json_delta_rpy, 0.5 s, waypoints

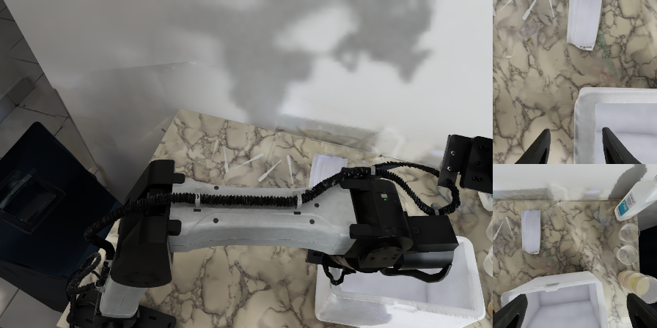R 279 -270 320, 51 1 -86, 0 -100 -1, 94. L 192 -103 174, 42 12 -90, 17 -98 -5, 51. Camera -100 -45 759, 56 17 -81, 30 -96 0

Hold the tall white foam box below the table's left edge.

{"left": {"position": {"x": 0.6, "y": -5.0, "z": -8.7}, "rotation": {"roll": -2.8, "pitch": 2.9, "yaw": -0.9}, "grip": 0.47}}
